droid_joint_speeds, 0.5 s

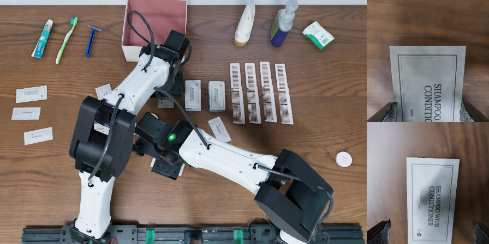R joints 57 109 75 -47 -3 -16, 206 70 51, 3 15 -99, 95 -31 -1, 61. L joints -25 126 98 -56 -5 -26, 415 82 45, 14 4 -99, 5 -100 -3, 46. Camera 30 35 891, 32 -1 -95, 0 -100 1

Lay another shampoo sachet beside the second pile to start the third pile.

[0.00, 0.00, 0.00, 0.00, 0.00, 0.00, 0.33, -0.01, 0.04, -0.08, 0.13, -0.01, -0.01, 0.56]
